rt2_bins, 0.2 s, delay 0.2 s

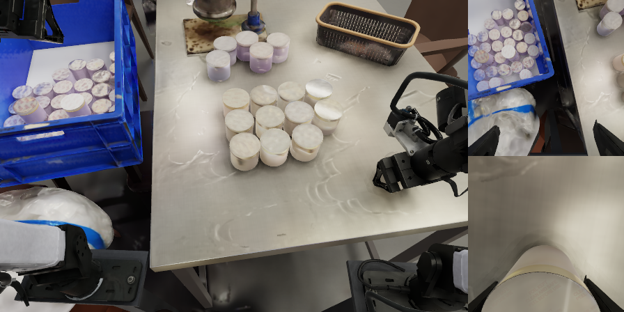R 221 -299 29, 29 11 -95, 31 -95 -1, 81. L 276 343 313, 51 1 -86, -1 -100 -2, 92. Camera -95 9 565, 55 5 -83, 5 -100 -3

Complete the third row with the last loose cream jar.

0 129 128 130 128 125 130 91 128 128 128 128 128 128 0
